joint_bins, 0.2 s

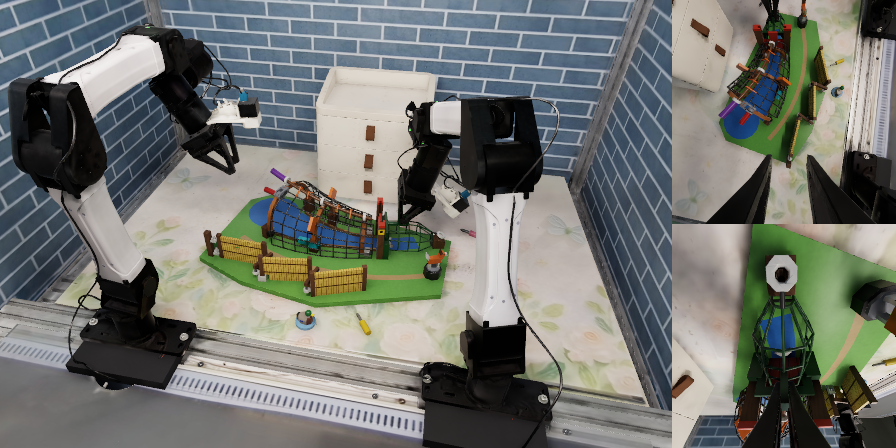R joints 19 114 90 -63 -15 100, 352 -139 94, -4 26 -96, -99 -15 0, 7. L joints -7 83 86 -84 29 72, 251 196 249, 7 -49 -87, -99 -16 1, 37. Camera -467 -153 704, 77 15 -62, 20 -98 0

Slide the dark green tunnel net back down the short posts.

128 129 124 132 128 128 0 128 128 128 128 128 128 103
